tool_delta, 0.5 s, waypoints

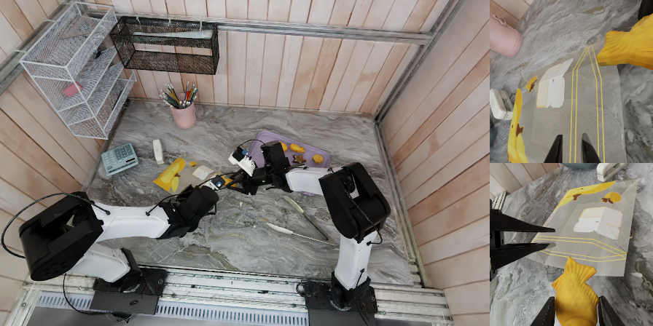R -29 762 431, -88 48 7, 26 33 91, 38. L -137 774 408, 1 57 82, 68 59 -42, 16. Camera 842, 2 83 56, 100 -2 0

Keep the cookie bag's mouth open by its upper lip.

R501481510485505506498 L518484481473499477484
